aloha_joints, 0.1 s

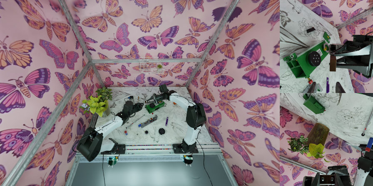R joints 22 109 87 -35 -53 99, 365 -6 194, -1 86 -50, -87 -26 -43, 21. L joints -32 74 38 15 13 -51, 323 59 205, 66 -67 -35, -20 -59 78, 27. Camera -114 77 889, 65 0 -76, -1 -100 0
[-0.559, 1.283, 0.665, 0.259, 0.228, -0.892, 0.29, 0.390, 1.903, 1.519, -0.616, -0.927, 1.723, 0.23]

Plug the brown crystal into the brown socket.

[-0.551, 1.262, 0.655, 0.239, 0.242, -0.889, 0.29, 0.390, 1.896, 1.513, -0.609, -0.930, 1.724, 0.00]
